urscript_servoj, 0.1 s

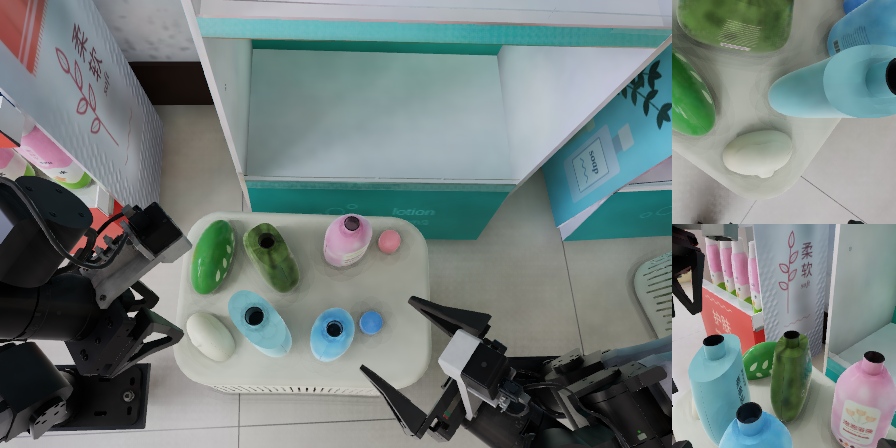R joints 114 34 12 7 63 16, 49 -81 192, 62 77 -13, 78 -63 -4, 83. L joints -46 43 47 -69 21 -4, 77 161 172, 3 -53 -85, -73 -59 35, 52. Camera 5 9 703, 31 -6 -95, -2 -100 5
servoj([1.9954, 0.5942, 0.2099, 0.1191, 1.0986, 0.2840]) # right
rq_move(26) # right
servoj([-0.7993, 0.7513, 0.8262, -1.1966, 0.3700, -0.0631]) # left
rq_move(111) # left

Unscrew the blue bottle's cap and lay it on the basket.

servoj([1.9134, 0.4793, 0.3546, -0.1786, 1.0391, 0.2391]) # right
rq_move(24) # right
rq_move(108) # left
